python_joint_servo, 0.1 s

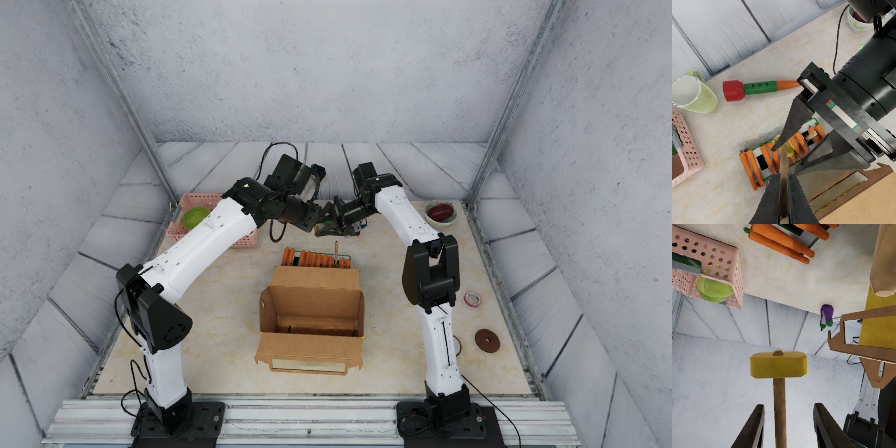R joints 18 129 123 -65 -61 98, 419 -10 224, -12 88 -46, -95 -24 -21, 35. L joints -39 110 118 -58 -7 -3, 402 5 295, 58 -31 -75, -53 -84 -6, 6. Camera -145 -56 875, 66 0 -75, 0 -100 1
right.servo_j([0.321, 2.257, 2.154, -1.128, -1.070, 1.715])
right.gripper.move(0.035)
left.servo_j([-0.683, 1.919, 2.068, -1.011, -0.128, -0.046])
left.gripper.move(0.006)

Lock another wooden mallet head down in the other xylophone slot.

right.servo_j([0.269, 2.296, 2.263, -1.291, -1.085, 1.601])
left.servo_j([-0.683, 1.919, 2.068, -1.011, -0.130, -0.046])
left.gripper.move(0.000)
